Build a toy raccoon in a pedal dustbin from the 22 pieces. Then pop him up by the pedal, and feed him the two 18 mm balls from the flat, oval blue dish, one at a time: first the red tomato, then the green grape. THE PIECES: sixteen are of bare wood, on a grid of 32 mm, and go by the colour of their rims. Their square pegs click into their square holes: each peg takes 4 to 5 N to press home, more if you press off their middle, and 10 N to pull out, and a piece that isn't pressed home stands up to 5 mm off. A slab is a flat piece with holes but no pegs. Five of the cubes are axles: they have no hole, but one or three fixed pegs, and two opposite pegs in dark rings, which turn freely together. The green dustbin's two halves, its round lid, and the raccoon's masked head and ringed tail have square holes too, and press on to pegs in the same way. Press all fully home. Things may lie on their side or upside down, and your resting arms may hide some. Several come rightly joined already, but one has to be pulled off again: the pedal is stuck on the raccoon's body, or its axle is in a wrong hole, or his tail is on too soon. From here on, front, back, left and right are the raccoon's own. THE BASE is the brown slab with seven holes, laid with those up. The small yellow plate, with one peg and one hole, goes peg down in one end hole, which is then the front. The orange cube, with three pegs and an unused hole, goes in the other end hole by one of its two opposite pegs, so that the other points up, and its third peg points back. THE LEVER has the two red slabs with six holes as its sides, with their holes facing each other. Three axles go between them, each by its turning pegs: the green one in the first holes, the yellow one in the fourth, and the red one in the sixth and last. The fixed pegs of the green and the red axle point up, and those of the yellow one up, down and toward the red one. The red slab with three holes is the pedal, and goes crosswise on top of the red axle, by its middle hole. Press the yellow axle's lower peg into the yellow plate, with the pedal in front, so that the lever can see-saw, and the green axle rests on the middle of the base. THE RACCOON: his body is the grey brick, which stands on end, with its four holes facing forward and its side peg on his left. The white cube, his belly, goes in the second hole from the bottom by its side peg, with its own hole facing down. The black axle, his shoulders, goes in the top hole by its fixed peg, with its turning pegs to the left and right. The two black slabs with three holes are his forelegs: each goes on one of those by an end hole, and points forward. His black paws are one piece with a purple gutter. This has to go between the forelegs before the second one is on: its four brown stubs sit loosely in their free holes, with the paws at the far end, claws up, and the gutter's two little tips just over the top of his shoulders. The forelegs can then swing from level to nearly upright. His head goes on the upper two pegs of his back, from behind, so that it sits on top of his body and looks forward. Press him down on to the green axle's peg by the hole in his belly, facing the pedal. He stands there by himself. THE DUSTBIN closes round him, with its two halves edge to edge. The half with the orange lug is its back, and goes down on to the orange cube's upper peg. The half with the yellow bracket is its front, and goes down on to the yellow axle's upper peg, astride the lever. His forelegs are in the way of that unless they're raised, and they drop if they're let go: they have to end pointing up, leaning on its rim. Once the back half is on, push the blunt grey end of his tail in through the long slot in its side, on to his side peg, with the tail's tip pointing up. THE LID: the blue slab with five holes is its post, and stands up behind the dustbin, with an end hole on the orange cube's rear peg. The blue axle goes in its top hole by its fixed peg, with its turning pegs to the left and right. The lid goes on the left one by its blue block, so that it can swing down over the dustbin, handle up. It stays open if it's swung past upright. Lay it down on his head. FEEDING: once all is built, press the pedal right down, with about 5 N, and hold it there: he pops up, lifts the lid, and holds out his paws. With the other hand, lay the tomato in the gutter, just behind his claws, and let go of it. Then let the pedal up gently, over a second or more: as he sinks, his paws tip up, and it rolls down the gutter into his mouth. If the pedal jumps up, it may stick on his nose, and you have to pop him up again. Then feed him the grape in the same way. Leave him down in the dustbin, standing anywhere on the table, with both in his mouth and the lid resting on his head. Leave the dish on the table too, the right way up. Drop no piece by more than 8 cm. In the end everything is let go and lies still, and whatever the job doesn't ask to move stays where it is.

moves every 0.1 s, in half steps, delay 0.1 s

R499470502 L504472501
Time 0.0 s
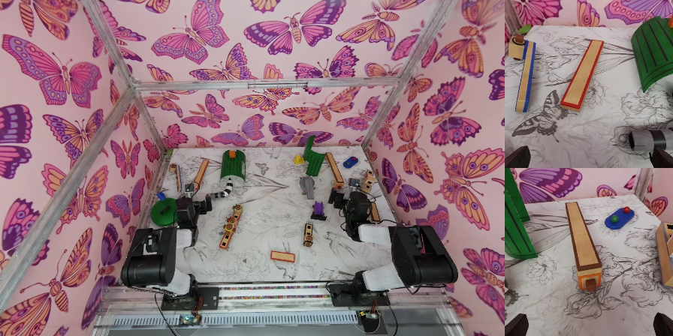C552 R599702381520539590598498479095 L434705379493540591600500508095

R497442503 L507444504500502500500
R484400501492492500500 L526408504496508499500
R469370501488484502500 L549386508489514499500
R454374474475478501500 L572396489479520498500
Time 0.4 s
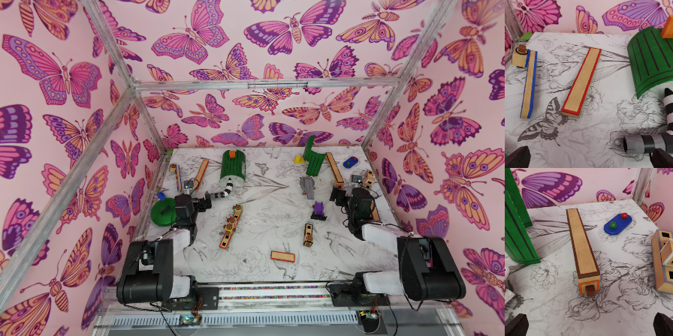C552 R599693381519539590598498479095 L436696379495539592600500506095

R441406445460472500500 L581422465465522500500
R443442409449470499500 L576448435456522501500
R452456389448472499500 L565454418455520503500
R463466373449474499500 L548454397457516503500
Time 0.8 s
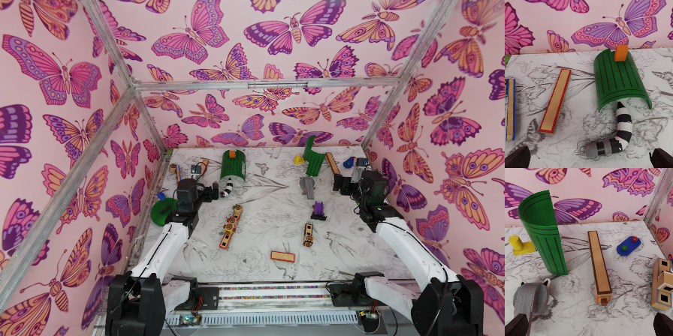C552 R591670377508545589600498492095 L449676377507546589600500492095

R468464368456476499500 L541450387459516504500
R475474376462480499500 L526460387466512504500
R480484387466482500500 L515470393468510506500
R485492404473486500500 L507484406473506506500
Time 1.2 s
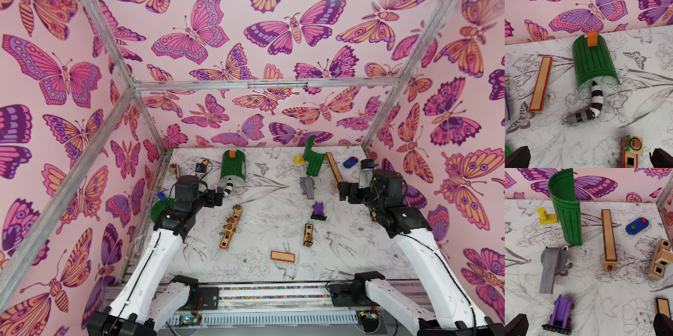C552 R587660360500559581600497502095 L457665363516557581598500481095

R487492410475488499500 L502482410475506506500
R488484412479488500500 L500476410478506505500
R490482428485490500500 L496476426485504505500
R494480431488490502500 L494476426487504504500
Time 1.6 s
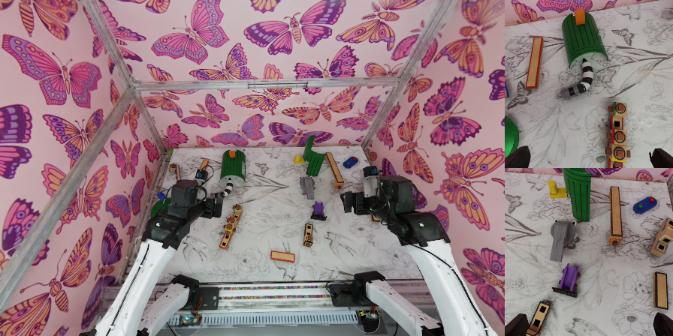C552 R586658348496567574600498508095 L459661350519566573597500476095

R494486433490490501500 L490480428487504504500
R494488445492492500500 L491484442490502503500
R495486449494492502500 L489482445492502502500
R495486456494492502500 L491484449492502502500
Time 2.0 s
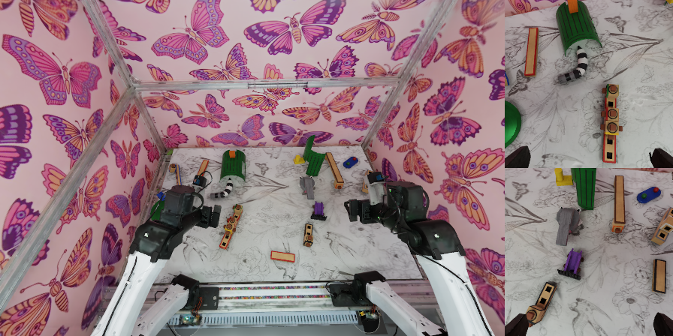C552 R585657340493570571599499511095 L458658340520569569596500472095

R494484460496494501500 L490482455494502502500
R496488466496494501500 L490484461494502502500
R497490470 L491486465
R498488473 L493486469
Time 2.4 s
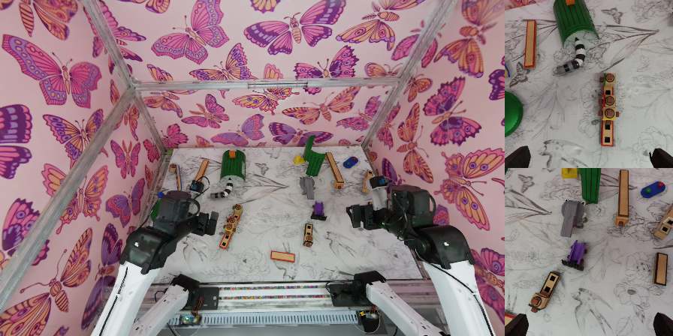C552 R585655335491572569599499513095 L458657335521571567596500471095

R497486478 L496486472498502501500
R497486484 L494486481
R498486488 L493484483
R499486490 L494484481
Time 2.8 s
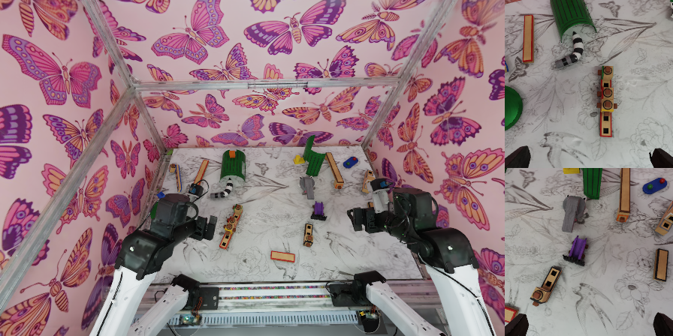C552 R585656333491573568599499514095 L457656331521573565595500469095

R498486492 L494484479
R498486492 L495484483
R498486492 L493484490
R498486492 L494486494
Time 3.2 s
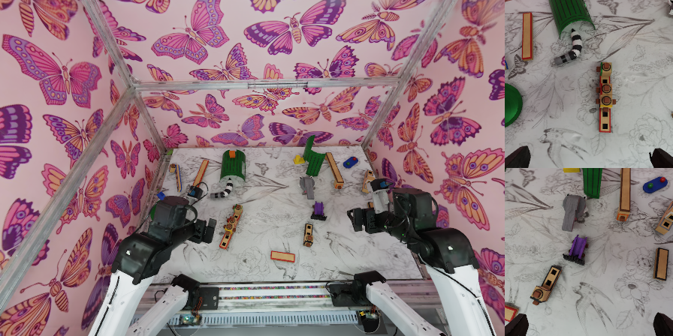C552 R585656332491573568599499514095 L457656328522573564595500468095

R498486492 L494484495
R498486494 L495484497
R500488494 L495484497
R501490496 L495484497
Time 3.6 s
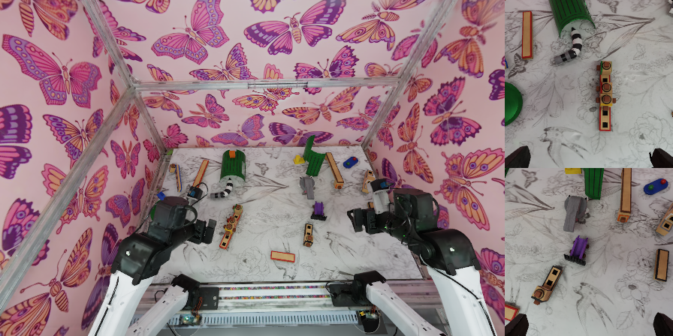C552 R585655332490572568599499515095 L457656328521574564595500468095

R501492496 L495484497
R501490496 L495484497
R501490496 L495484497
R501490496 L498486499
R501490498 L498492499
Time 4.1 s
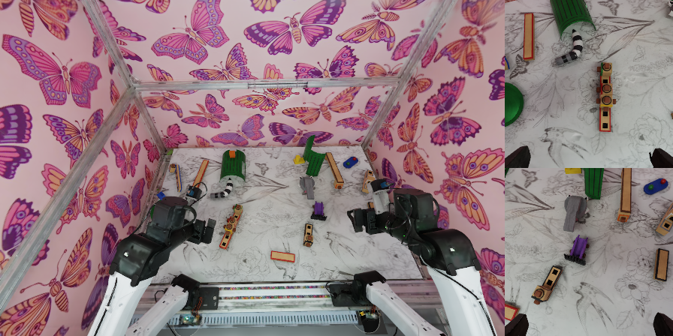C552 R585655332490573568599499515095 L456655328521573565595500469095

R501492498
R499492498
R499494498
R499494498
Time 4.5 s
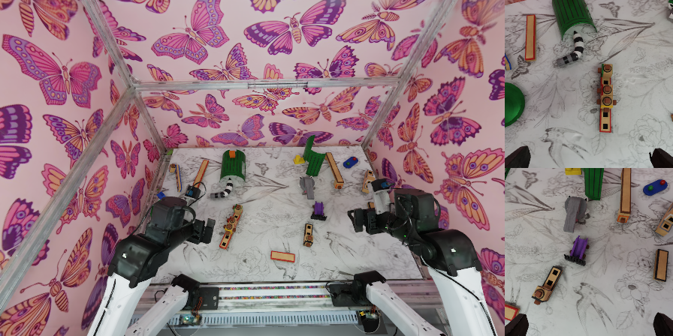C552 R585654332490572569599499515095 L456654328521572566595500469095

R499494498
R499494498
R499496498
R501496498
R499494498
R499496498
R499496498
R499496498
R499496498
R499496498
R499496498
R501496498
R502496499
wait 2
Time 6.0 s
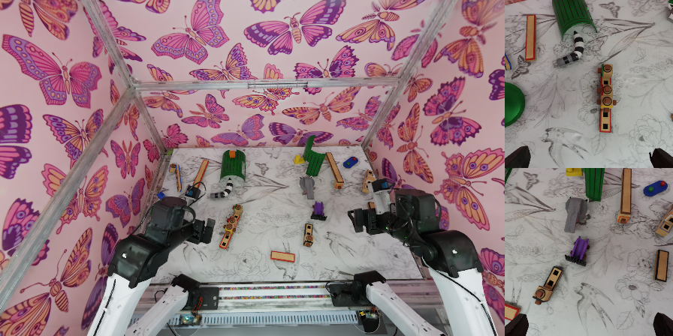C552 R585654332490572569599499515095 L456654328521572566595500470095

hold
hold
L510514518489502504475
L519528536479504506475
L531548553467504510486
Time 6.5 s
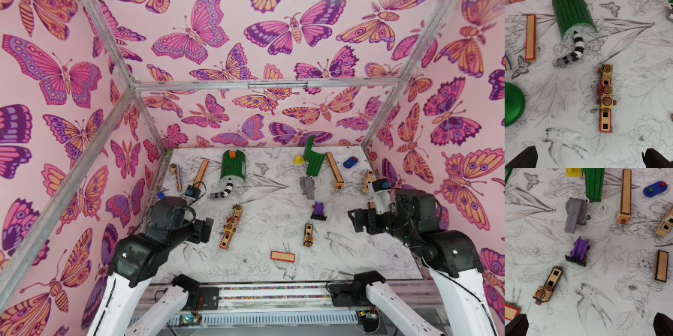C552 R585654332490572569599499515095 L456654328521573566595500470083

L537564560459506510500
L532554549467506508500
L532552543470506505500
L531556541470504505500
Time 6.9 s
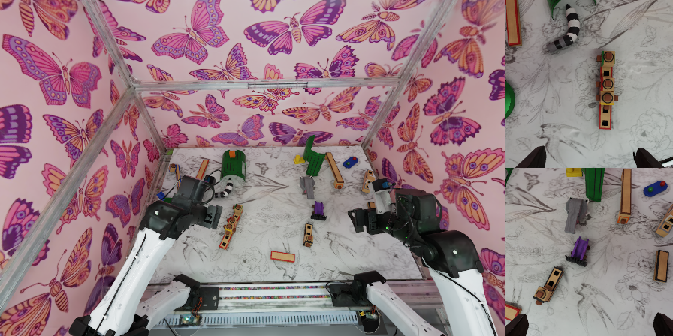C552 R585654331490572569599500515095 L461664338515587547595501468070

L531552539472504504500
L533562540471504507500
L532568536469504507500
L533564532473504506500
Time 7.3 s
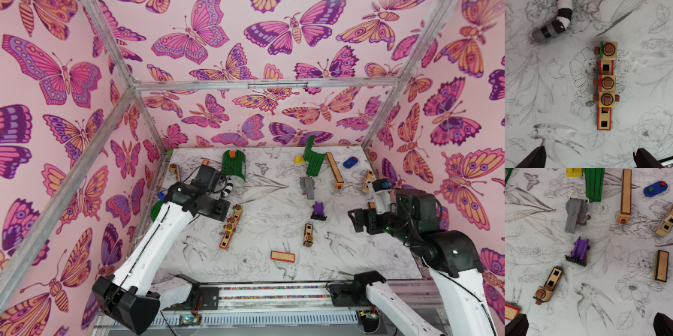C552 R585654331490572569599500515095 L465674345510594532594501467070

L532568528471502507500
L530572524471502507500
L525562520475502506500
L521568514475500506500
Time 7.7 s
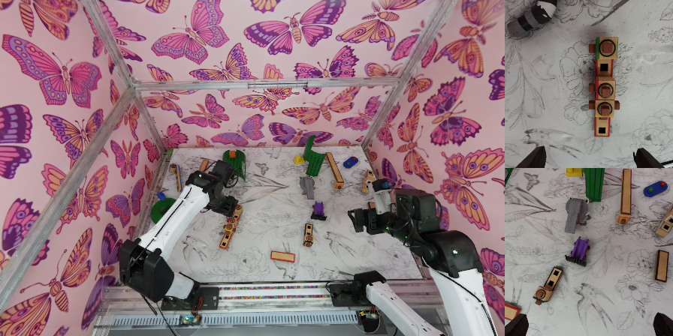C552 R585654331490572569599500515095 L469683349505598519594501466070

L520568511476500505500
L516554505482500501500
L513552502484500501500
L510546499485500500500
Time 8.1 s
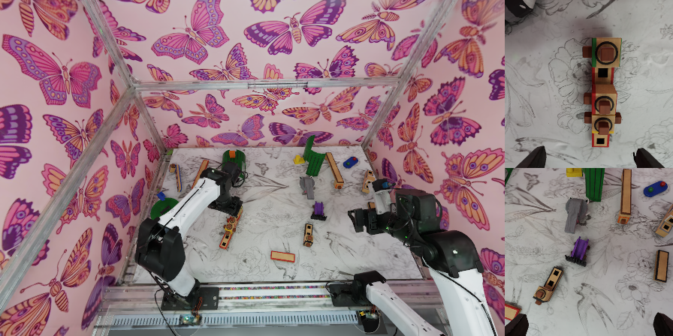C552 R585654331490572569599500515095 L472694352501600508594502465070

L509550495484500503500
L506552492484500503500
L505548488486500502500
L502542487488500502500
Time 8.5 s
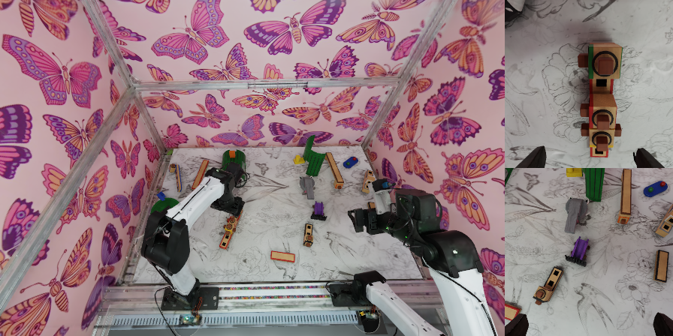C552 R585654331490572569599500515095 L473699354500600505594501465070

L499542484486500502500
L499538482486500502500
L498538480486500502500
L497540478484500503500
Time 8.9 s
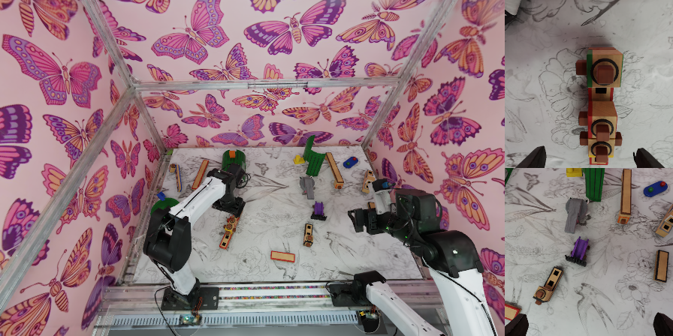C552 R585654332490572569599500515095 L474701355500600505594501465070

L497542478484500503500
L497538478484500503500
L495532476486500502500
L497526476488500502500
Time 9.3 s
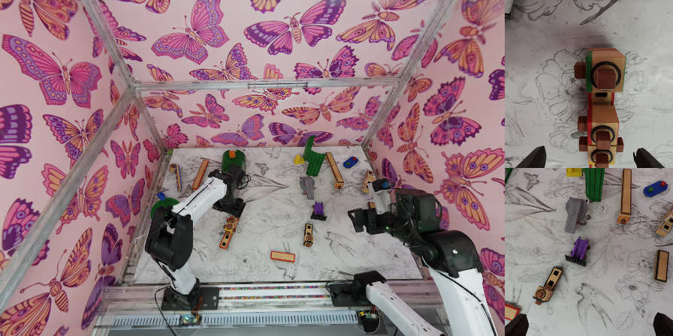C552 R585654332490572569599500515095 L474703355500600504594501465070

L497524476488500502500
L495522476486500502500
L495522478488500502500
L495522476488500502500
L495522476488500502500
L495522476486500502500
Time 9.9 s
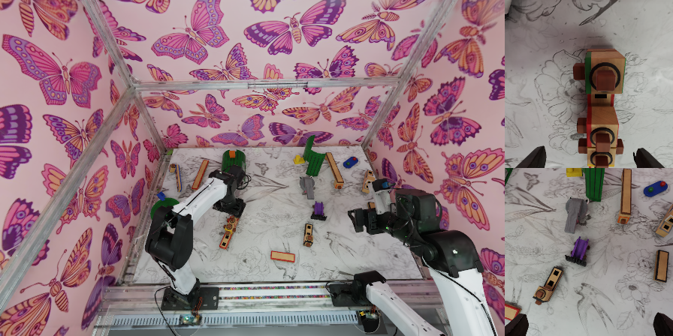C552 R585654332490572569599500515095 L474704355500600504594501465070

L495520476486500502500
L495520476486500502500
L495520476486500502500
L495520476486500502500
L495520476486500502500
L495520478488500502500
L494514481490500503500
L496508487
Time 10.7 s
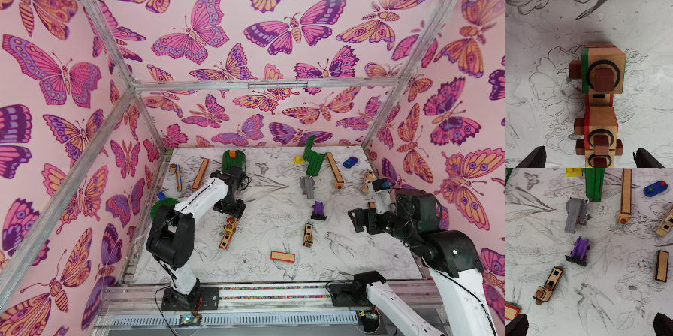C552 R585654332490572569599500515095 L474706354500600501594500465070

L498504492
L498504494
L498504494
L498504494
L498504494
L498504494
L498504494
L499502496
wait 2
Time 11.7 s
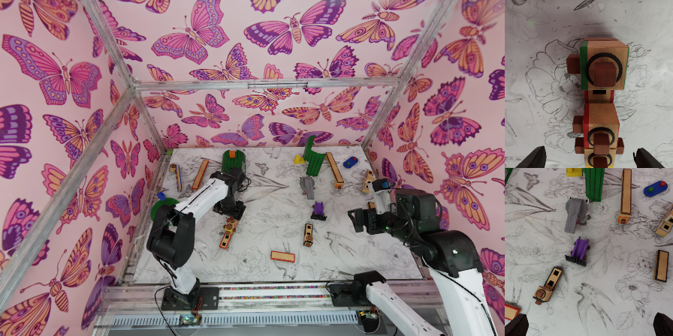C552 R585654332490572569599500515095 L474706353499600499594501465070

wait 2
L501516496501498498500
L502530493
L504532493
L507526504507498496500
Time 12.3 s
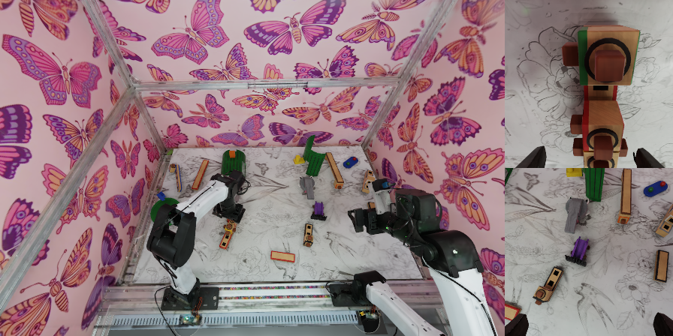C552 R585654332490572569599500515095 L473709351498600496594501465070

L510520514509498495500
L508518514509498495500
L508516512507498496500
L508512512505500496500
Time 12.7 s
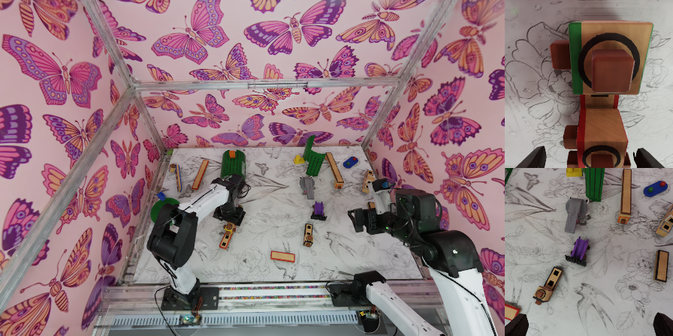C552 R585654332490572569599500515095 L473714350498600496594500466070

L505514511
L505516511
L505518509
L504512507
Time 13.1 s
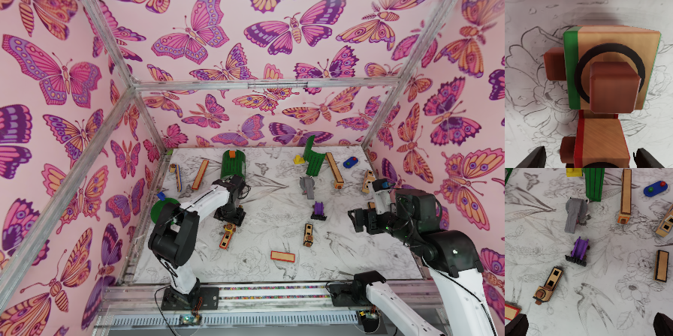C552 R585654332490572569599500515095 L473716350499600497594500466070

L504506507
L503502510
L503500510
L502500508
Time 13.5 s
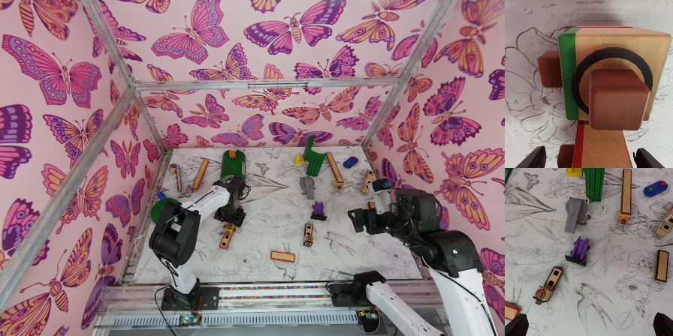C552 R585654332490572569599500515095 L473717350499600497594500466070

L502500506
L502500506
L502500506
L502500508
L502500508
L502500506
L502500506
L501500504
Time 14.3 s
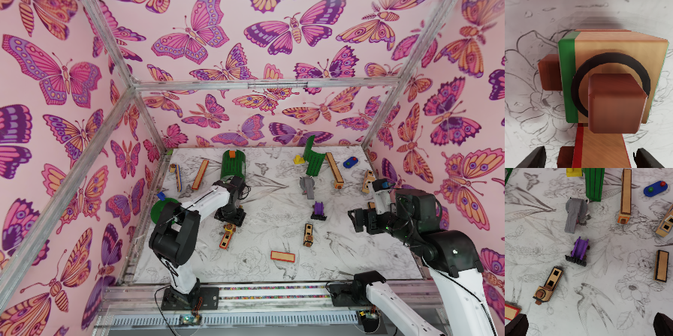C552 R585654332490572569599500515095 L474717350499600498594500466070

L501500504
L501500504
L501500504
L501500504
L501500504
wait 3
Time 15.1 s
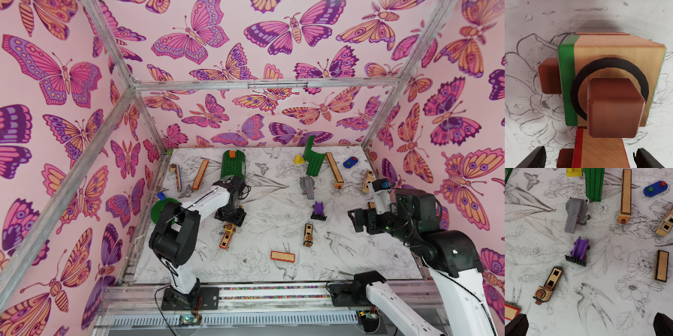C552 R585654332490572569599500515095 L474717351500600498594500466070

L501498502502500499460
L501498502502500499460
L498498501500500500460
L498498501500500500460
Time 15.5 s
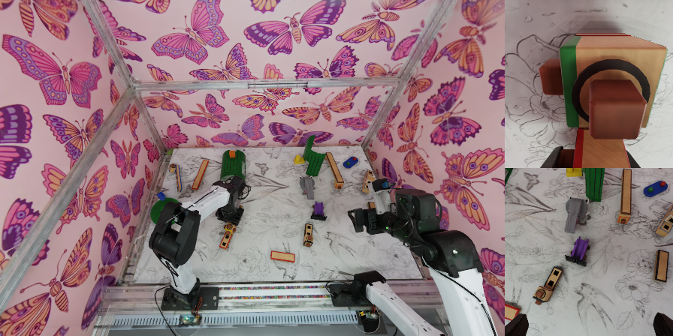C552 R585654332490572569599500515095 L474717351500600498594500466042

L498498501500500500460
L500498500500500500460
hold
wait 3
R481498520502492506463 L503474503503500497490
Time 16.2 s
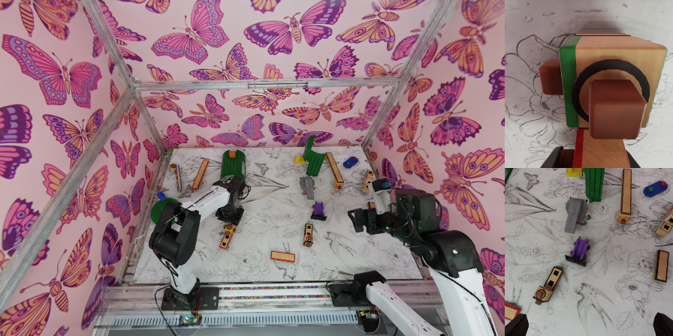C552 R585654332490572569599500515095 L474717351500600498594500466042

R464496540508486512463 L507450504504502493490
R445494561514478519480 L518426511510504484490
R432490573519472521500 L531402518517506474490
R438492563517474520500 L531408518519506473490
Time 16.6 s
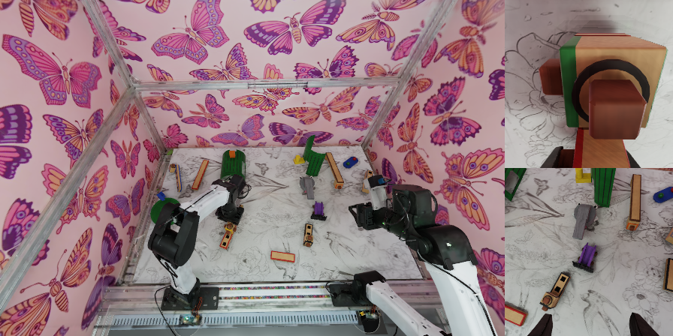C552 R582654335485570569598503519058 L475715351501600498594498466042

R432486565521470521500 L534416517520508469490
R426484566524466524500 L538428516521510464490
R435486553523470520500 L534440515518510469490
R426484554523466522500 L541434519524514463490
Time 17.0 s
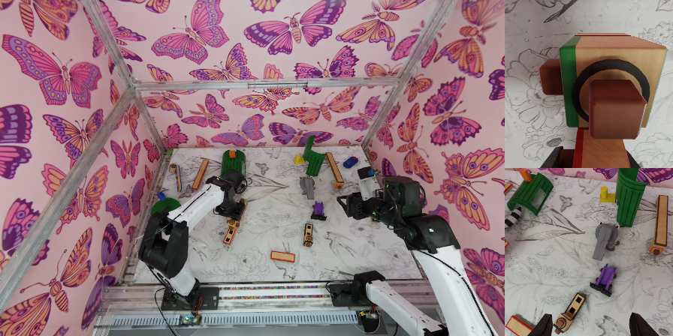C552 R573653345468563571594512532058 L479704352516599505592487462042

R421478556528462523500 L546430521530516460490
R412478554531456526500 L553422522534518454490
R409476551533454526500 L554414519538520453490
R410474540535452527500 L554410519540524452490
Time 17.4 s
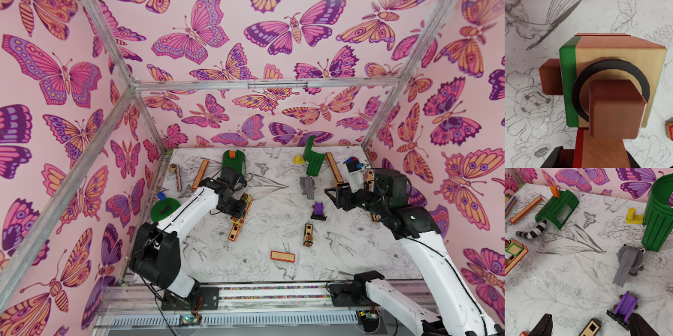C552 R563654354452554569587518546058 L485696352533594513586476455042

R410470534537450526500 L553408517542524452490
R415472522537450524500 L553406517542526452490
R418470512539448524500 L553402515544528453490
R423474502538448522500 L553400515547530454490
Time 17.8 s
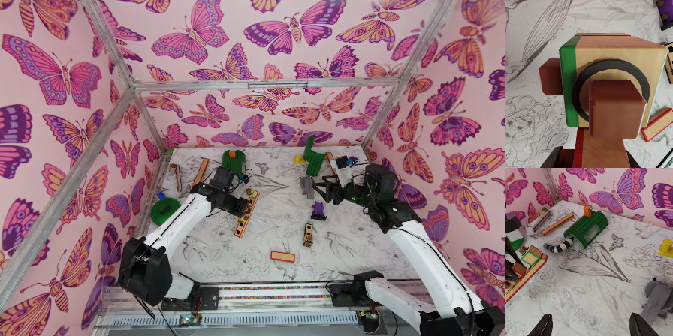C552 R554653359435541565575520563058 L490688352549585520577468445042

R427476493540448521500 L552398513549530454490
R430480484539448519500 L552400513551530455490
R434484476539448519500 L552400513553530455490
R442488468539448517500 L556402512554532456490
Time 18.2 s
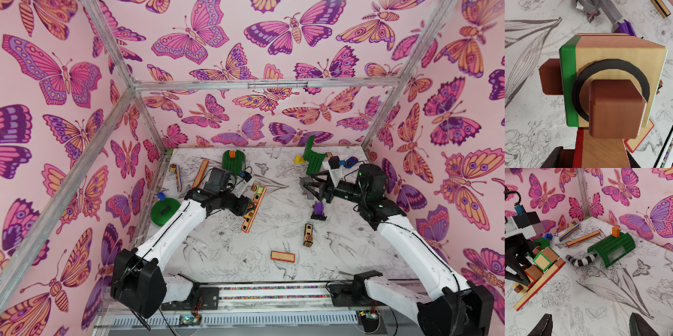C552 R543652361418523552556516582058 L497678352568569525562464430042

R446492460539448517500 L558402512556534456490
R452494454538448516500 L557400508558536457490
R457498448538448514500 L553400503560536457490
R465500446537452512500 L547398496562536458490
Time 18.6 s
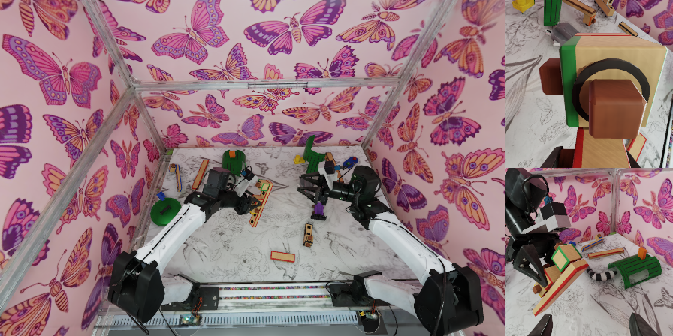C552 R537652358407510535535507593058 L503672353581553526547467418042

R470504442535456510500 L545394490562536458490
R472508442531460507500 L541394483565536459490
R474512443529462506500 L537394476566536461490
R472514448525466505500 L531400470562536464490
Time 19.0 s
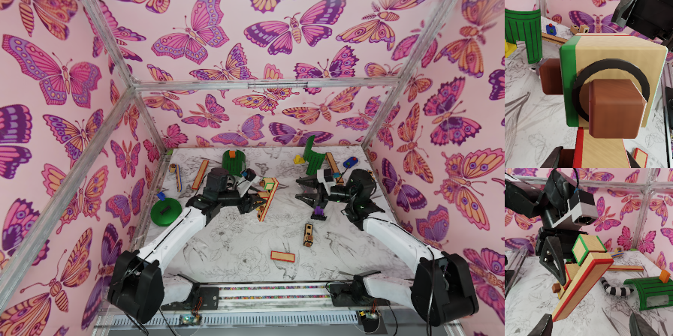C552 R533653352402502517517494598058 L508666352591536522532477408042

R473518452522470504500 L526402467561534467490
R468518457518474503500 L521410464558530470490
R468516464513480502500 L517420466553526474490
R473514473509484501500 L512428469547522477490
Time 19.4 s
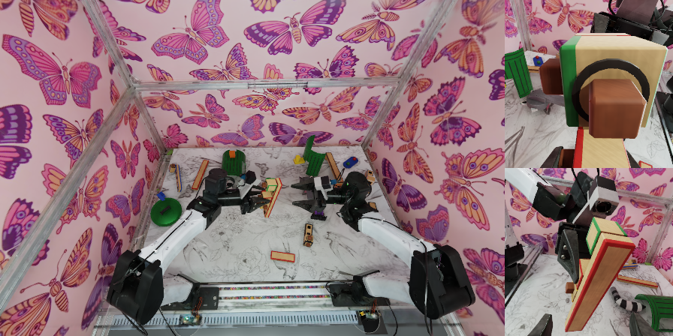C552 R530654347400499505505485599058 L511661350596523516519489402042

R477516478506490500500 L508432472544520478490
R478516482504492501500 L506436473540518481490
R480516483502494499500 L506442473537516483490
R486516490 L504444472537516483490
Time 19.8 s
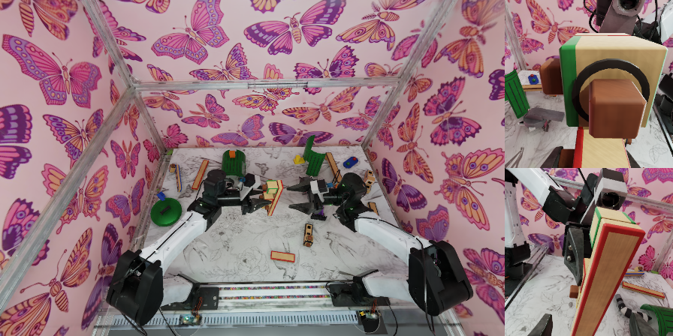C552 R526654344400498499499480598058 L512656347598515510510500401042

R491516492 L504446472537516483490
R494516494 L504448472535514485490
R494516494 L503448474533512486490
R494516495 L501454477529510487490
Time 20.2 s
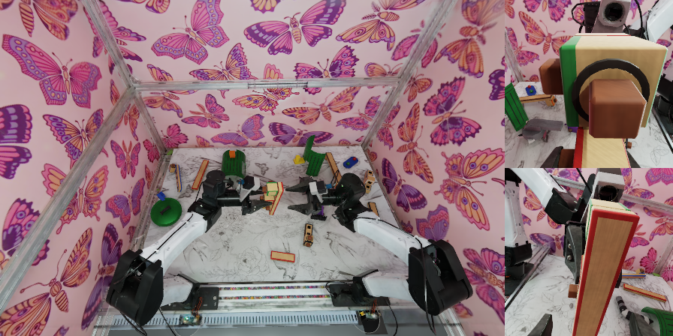C552 R525654343400498498498479598058 L513655345599510506506507400042

R494516495 L500458481526508488490
R494516494 L500460485524506490490
R494516494 L500460487522504491490
R494516494 L500462487522504491490
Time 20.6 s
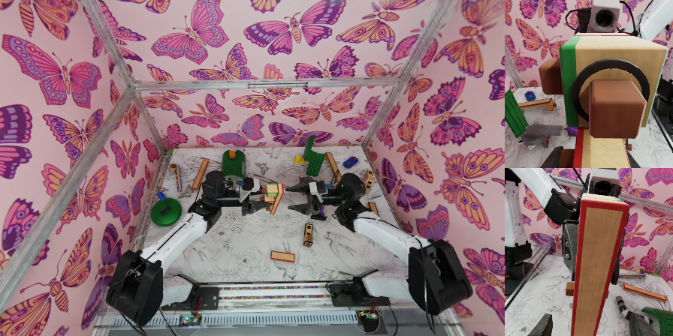C552 R525654343400498498498479598058 L513654344600509505504509401042

R494516495 L500462487520504492490
R494516495 L500462487520504492490
R494514495 L500462487520504492490
R497512497 L500462487520504492490
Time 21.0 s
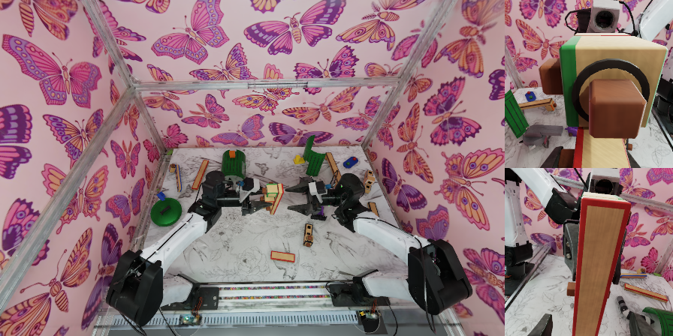C552 R525654343400498497498479598058 L513654344600509505504510401042

R497512497 L500462487520504490490
R497512497 L499464490518504490490
R497512497 L500474494513502494490
R497512497 L499486496507502496490
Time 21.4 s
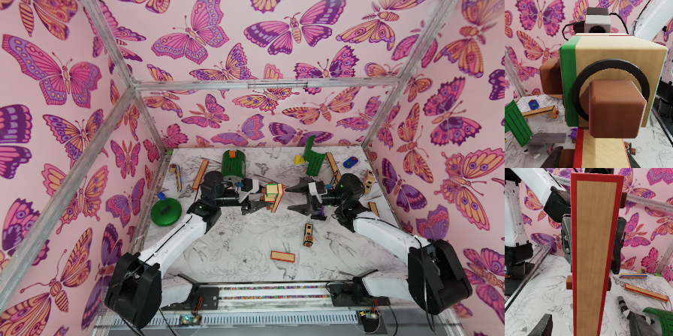C552 R525655343400498497497479598058 L513651343600506504503516401042

R497510497 L499490498
R498506499 L499490498
L499490498
L500492500
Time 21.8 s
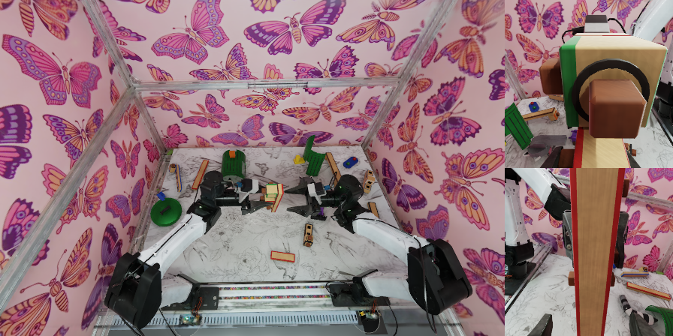C552 R524656342400498497497481598058 L513650343600505503502517402042

L500492500
L500492500
L500492500
L500492500
L500492500
L500494500
L500494500
